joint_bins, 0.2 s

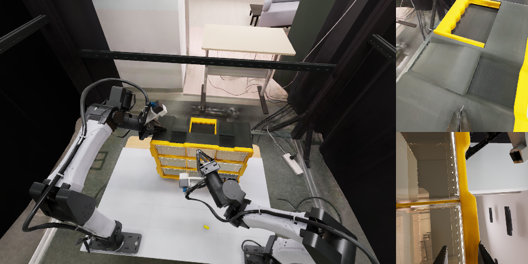R joints 60 79 33 57 27 -96, 271 0 291, 83 53 17, -15 -9 98, 27. L joints -7 91 100 -65 46 48, 351 148 327, 32 -76 -57, -93 -36 -4, 0. Camera -86 -14 859, 63 4 -77, 9 -100 2

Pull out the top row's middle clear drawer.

122 128 128 127 123 129 76 127 127 127 129 126 127 0
